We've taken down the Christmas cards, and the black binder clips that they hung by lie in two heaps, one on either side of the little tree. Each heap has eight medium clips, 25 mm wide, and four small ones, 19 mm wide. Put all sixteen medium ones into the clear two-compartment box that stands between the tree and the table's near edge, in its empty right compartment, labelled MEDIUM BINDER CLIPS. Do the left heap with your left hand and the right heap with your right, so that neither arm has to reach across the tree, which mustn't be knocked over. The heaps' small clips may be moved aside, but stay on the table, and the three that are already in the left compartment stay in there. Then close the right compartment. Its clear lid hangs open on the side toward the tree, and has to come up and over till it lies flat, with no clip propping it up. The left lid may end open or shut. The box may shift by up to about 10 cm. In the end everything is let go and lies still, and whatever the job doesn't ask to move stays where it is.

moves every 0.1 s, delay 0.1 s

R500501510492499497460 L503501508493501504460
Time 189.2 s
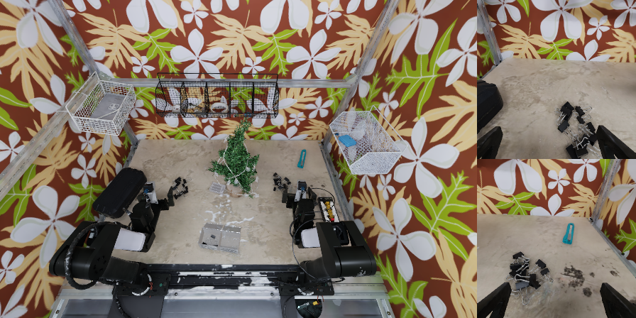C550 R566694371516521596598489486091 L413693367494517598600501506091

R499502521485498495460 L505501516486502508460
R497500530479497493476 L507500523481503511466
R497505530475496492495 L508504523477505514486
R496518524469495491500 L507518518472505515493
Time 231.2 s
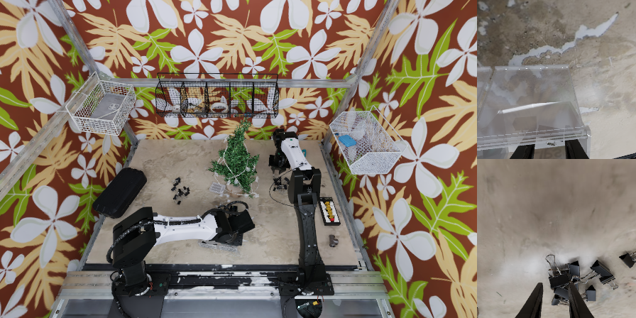C550 R548712402500600500599500490025 L495715320511597523598493482025

R497511503500469499500
R498512502500477499500
R499515503499484499500
R499516503499491500500
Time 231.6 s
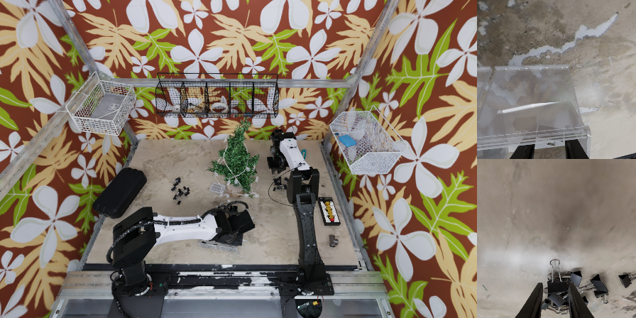C550 R547714402500600500599500515025 L495715320511597523598493482025

R499518502499494500500
R498515502499497500500
R498513502
R499513501
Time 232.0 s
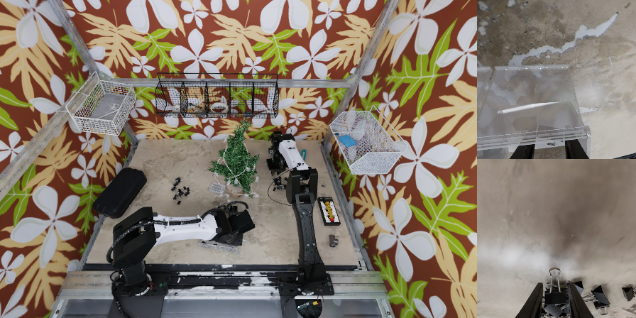C550 R547717402501600499598500520025 L495715320511597523598493482025

R499513501
R499515500
R499515499
R499512499
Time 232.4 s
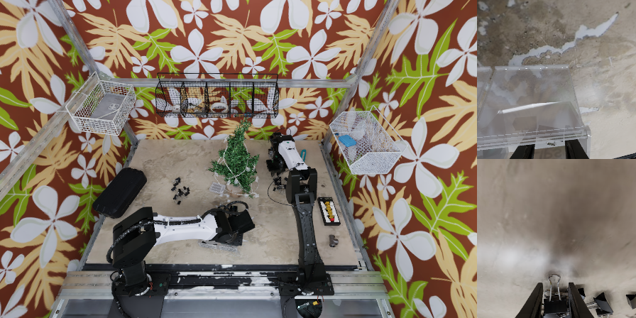C550 R547720403501600498598500521025 L495715320511597523598493482025

R499508500
R499506500
R499504501
R499504501
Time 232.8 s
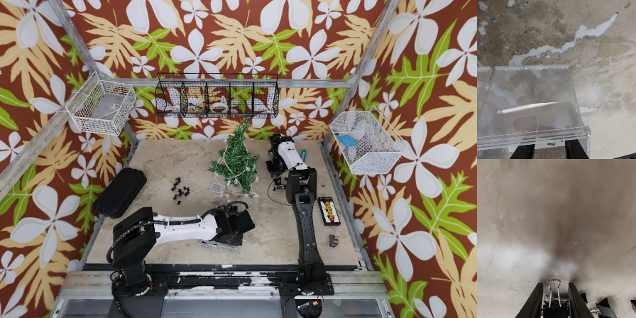C550 R547721402501600498598499521025 L495715320511597523598493482025

R498504501
R499504500
R499504499
R499504499
R499504499
R499504499
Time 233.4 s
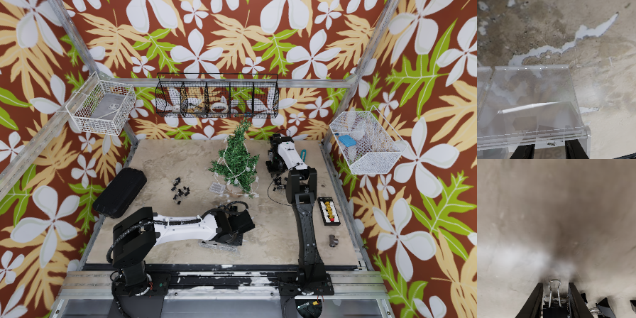C550 R547721402501600498598499521025 L495715320511597523598493482025

R499504499
R500504499
R500504499499500500481 L500500500500501500514
R500504499499500500481
R498504498499500502492
R497504498 L501499500500501499490
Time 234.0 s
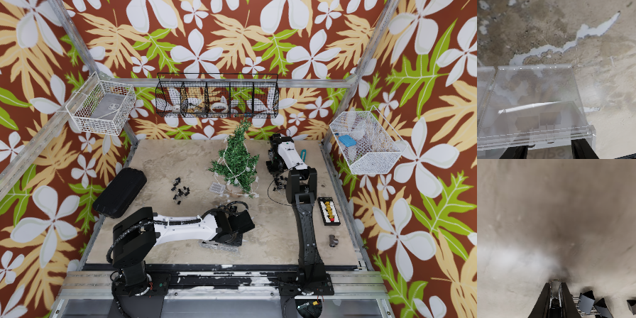C550 R548721403503600499598498522010 L494715320510597523598494482038

R497504498 L501499500500501499490
R498504498 L501499500500500499494
R498504498498500502504 L502498501
R498504498 L502498501
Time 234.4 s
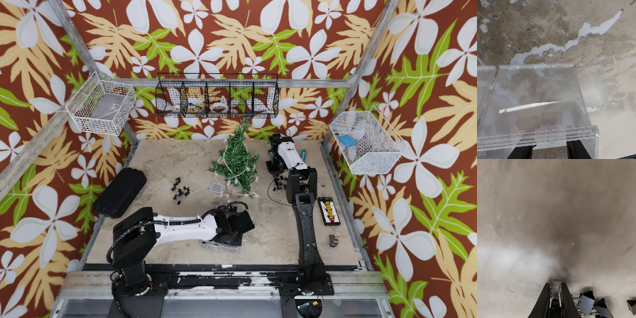C550 R548721403503600499598498522010 L494715320510597523598494482028

R497503498 L502498501
R498494497 L498489497
R498484496 L493480494
R499469488500501502500 L488467492
R501454481501502501500 L484459491500501502500
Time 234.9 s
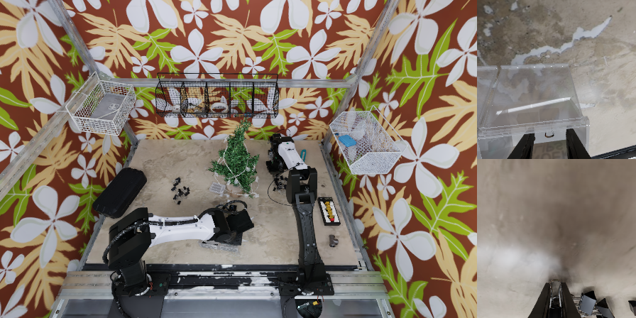C550 R547721402501600499598499522010 L494711319513596524598491482028

R505451472502503500500 L477465496498507504500
R507449469506504500500 L472472503497513504500
R508452470509505500500 L467484508497518505508
R509457476511506500500 L464492514496520506508
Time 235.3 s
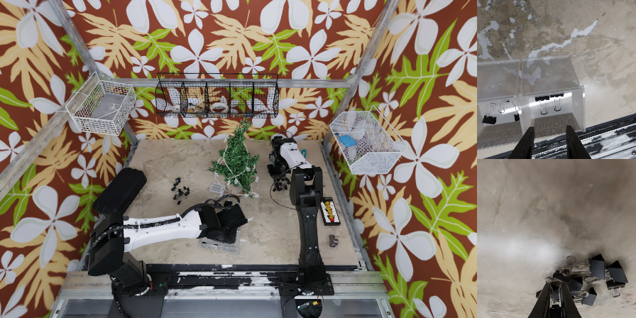C550 R547716390499600492598502521010 L488699319515596522596491475030

R509464481512507500500 L463500513496522507512
R509470480512507500500 L464504512496523507508
R508472478511507500500 L465505512496524506505
R508472479512507500500 L467504513496524505500
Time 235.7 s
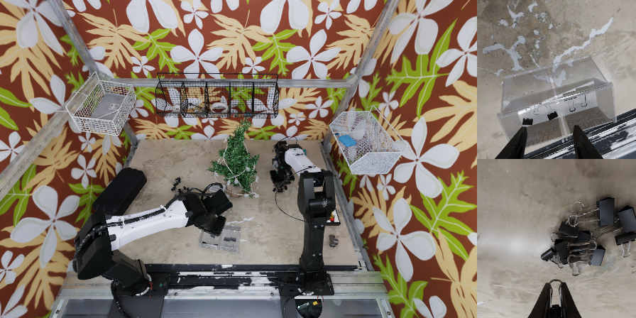C550 R548711378498600495598503518010 L477698325514597517591494460043

R507471480512507500500 L468503515496525504500
R506473479512507500500 L469504515496525504500
R503474478511507500500 L469505515496526504500
R501475477511507500500 L469505515496526504500
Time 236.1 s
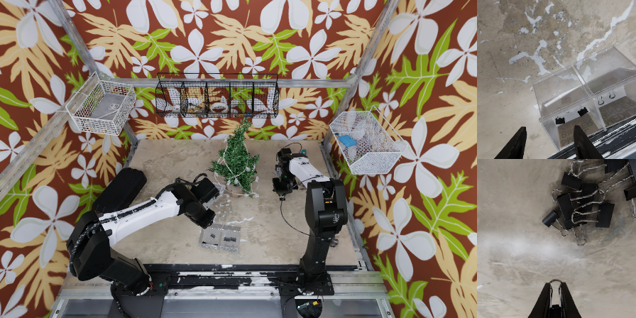C550 R549709366496600499599504515010 L466698332514598513582496443044

R498476477511507500500 L469506515496526504500
R495477477510507499500 L470506516496526504500
R491478477510507499500 L472507518496526504500
R490479477510507500500 L474507520496525504500
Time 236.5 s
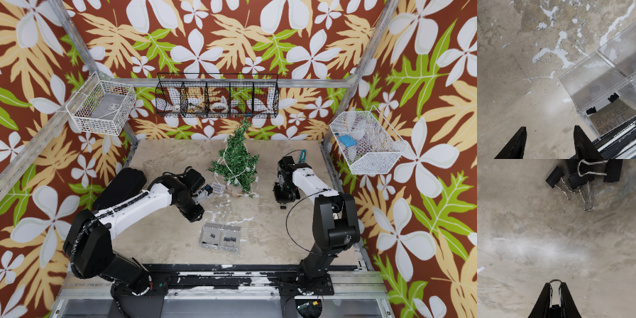C550 R548707355495600502599504511010 L455699338512599508569497428044

R490480477509508500500 L475507521497525504500
R489481478509508499500 L475507522497525504500
R486482479509508499500 L474507522496525503500
R485483478509509499500 L474508523496525503500
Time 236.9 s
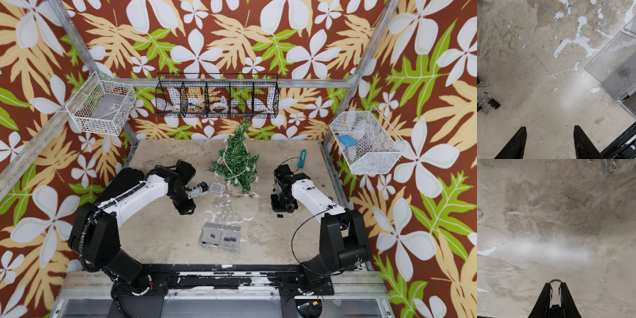C550 R542705345494600506599505509010 L446700346510599506553500415044

R485483479509509499500 L473508523496525504500
R485483480509510499500 L474508522497525504500
R485483481509511499500 L474509523497524504500
R486484481509511499500 L473509524497524504500
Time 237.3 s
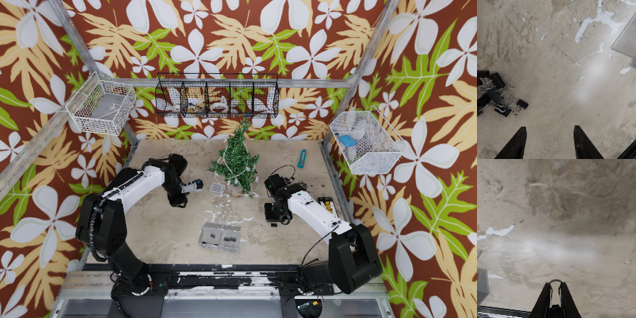C550 R535704335493599508600506507010 L437701354508600503534501406044

R486485481509511499500 L473510525497524505500
R485485481509512499500 L473511525497524505500
R485485482509512499500 L475515523497524505500
R485485482509512499500 L475518523497523505500
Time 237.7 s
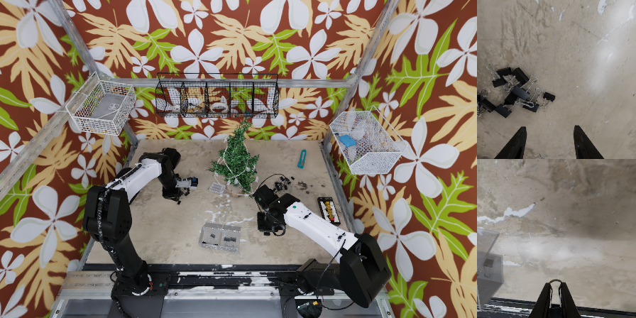C550 R527703325493599512600507504010 L429703363504600503513503401044

R485485483509513499500 L478521519497521504500
R484485484509513499500 L481521518497519504500
R482485488509513500500 L488516512498514503500
R479484492510514500500 L494511508498509502500
